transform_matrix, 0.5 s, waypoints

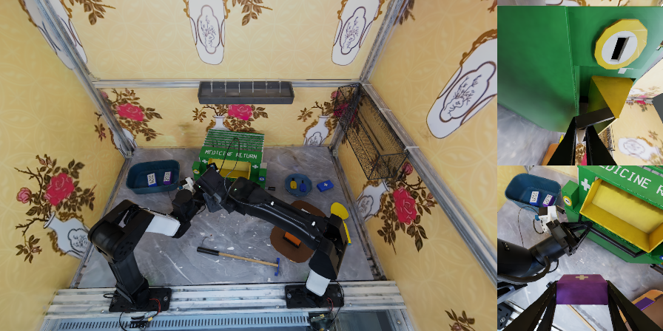R 281 26 236, 55 25 -80, 43 -90 2, 63. L 409 67 150, 87 -49 -8, 8 -2 100, 12. Camera -130 -64 895, 64 -2 -77, -2 -100 1
right matrix: 0.716 0.425 0.554 0.281 0.347 -0.905 0.246 0.026 0.606 0.016 -0.796 0.236; gripper: 0.063
left matrix: 0.487 0.077 0.870 0.409 0.873 -0.017 -0.487 0.067 -0.023 0.997 -0.076 0.150; gripper: 0.012

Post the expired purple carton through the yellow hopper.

right matrix: 0.756 -0.137 0.640 0.402 -0.105 -0.991 -0.088 -0.013 0.646 0.000 -0.764 0.258; gripper: 0.060
left matrix: 0.484 0.085 0.871 0.409 0.875 -0.027 -0.484 0.067 -0.018 0.996 -0.088 0.147; gripper: 0.009
